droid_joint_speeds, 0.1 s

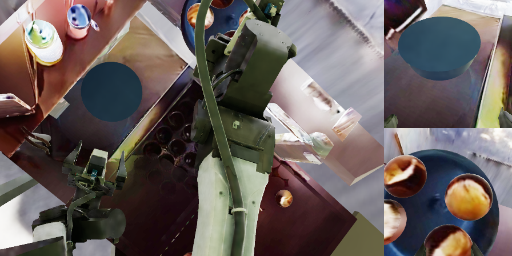R joints 1 120 92 -23 3 3, 551 -230 372, 64 -4 -77, -6 -100 1, 35. L joints -63 168 71 45 -54 -45, 311 -77 60, 89 5 -45, 5 -100 -1, 92. Camera 362 -105 962, 7 -17 -98, 31 -93 19

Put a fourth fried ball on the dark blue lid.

[0.00, 0.00, 0.00, 0.00, 0.00, 0.00, 0.74, 0.00, 0.00, 0.00, 0.00, 0.00, 0.00, 0.00]
